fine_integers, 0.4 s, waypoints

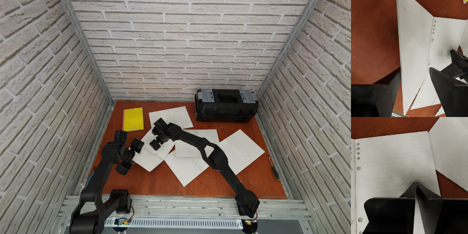R 390 152 20, 33 37 -87, 77 -64 2, 0. L 223 265 99, 30 -24 -92, 79 -47 38, 48. Camera -122 52 890, 63 0 -78, 1 -100 1
38986,15244,2047,-25822,-12119,-6980,0,22313,26536,9877,24160,13564,2119,4780

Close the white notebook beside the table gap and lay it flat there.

38580,15279,1409,-25824,-12197,-6726,0,23779,25624,11848,23841,13335,2190,4764
